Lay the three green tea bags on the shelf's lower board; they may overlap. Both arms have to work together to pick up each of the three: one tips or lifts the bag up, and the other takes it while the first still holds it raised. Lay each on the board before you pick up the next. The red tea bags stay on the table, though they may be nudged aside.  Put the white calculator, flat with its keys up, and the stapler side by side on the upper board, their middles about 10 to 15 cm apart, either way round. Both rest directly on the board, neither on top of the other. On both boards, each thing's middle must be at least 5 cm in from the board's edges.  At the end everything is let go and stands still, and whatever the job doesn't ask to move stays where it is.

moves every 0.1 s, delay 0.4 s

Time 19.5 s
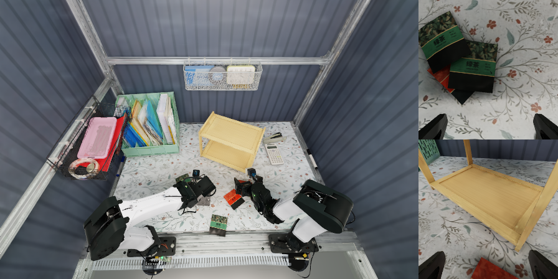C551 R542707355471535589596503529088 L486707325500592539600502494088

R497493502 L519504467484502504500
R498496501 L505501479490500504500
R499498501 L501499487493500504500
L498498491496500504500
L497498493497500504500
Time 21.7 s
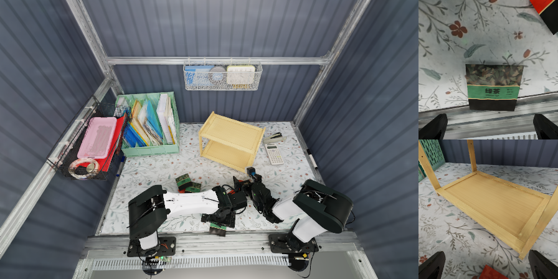C551 R540705356469532590595504531088 L509712300499600499599501484088

L502523501500502498500
L500519500500502499500
L497517499
L497512499
L497508499
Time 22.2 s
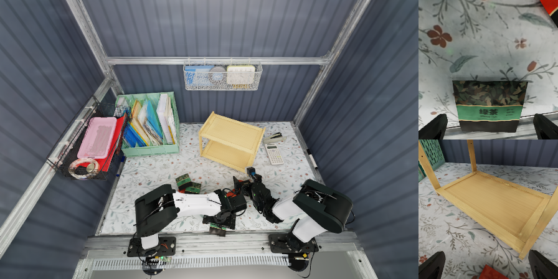C551 R540705356469532590595504531088 L511721301500600499598500483088

L499506499
L498505499
L497505499499502501495
L496505499499502501495
L497505499499502501495
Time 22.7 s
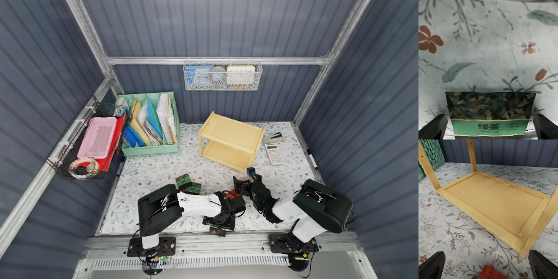C551 R540705356469532590595504531088 L511724301501600500598499483088

L497505499499501501495
L497505499499500501495
L498504499499500500495
L499504499499500500495
L499504499499500500495
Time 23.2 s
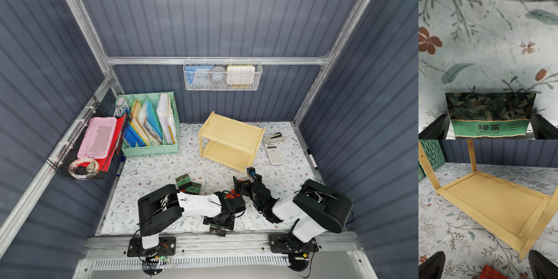C551 R540705356469532590595504531088 L511724301500600500598500481082

L499504499499499500495
L499504499499499500495
L499504499499499500495
L499504499499499500507
L499504499
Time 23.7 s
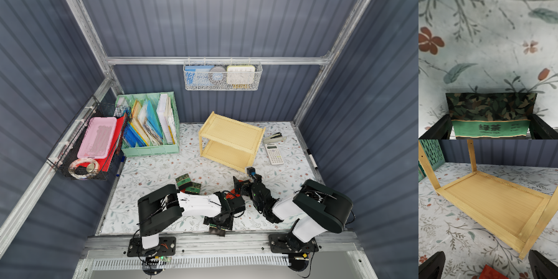C551 R540705356469532590595504531088 L510724301500600500598500480076

L499504499
L499504499
L499504499
L499504499
L499504499
